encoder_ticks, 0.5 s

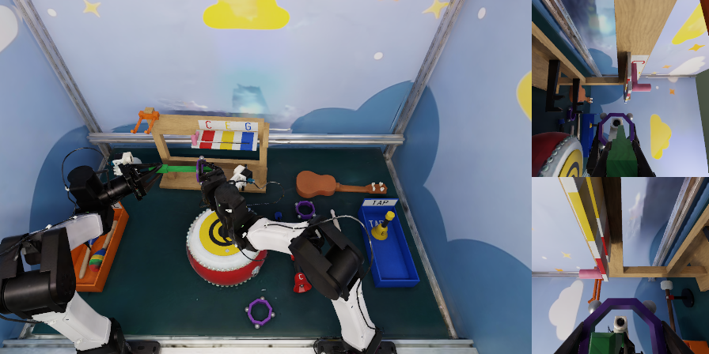R joints 50 117 74 45 19 90, 429 109 242, 86 50 3, 1 3 -100, 63. L joints 12 96 49 47 64 -90, 428 236 251, 61 -79 0, -1 0 100, 18. Camera -130 -60 893, 64 -1 -77, 0 -100 1
2616,3379,2886,2555,2265,3075,63,2186,3142,2606,2585,2773,1019,18

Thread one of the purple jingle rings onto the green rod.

2622,3394,2897,2544,2271,3077,22,2186,3142,2606,2585,2773,1019,0
